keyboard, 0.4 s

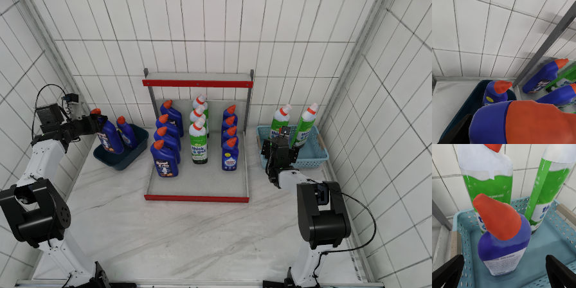R 268 754 634, 31 37 88, 95 -2 -32, 91. L -452 629 658, 29 41 86, 94 -30 -18, 62. Camera 900, 0 76 65, 100 0 0

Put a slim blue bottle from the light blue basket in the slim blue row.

R> d6 f7 w18 L> d38 r7 s42 q3 x41
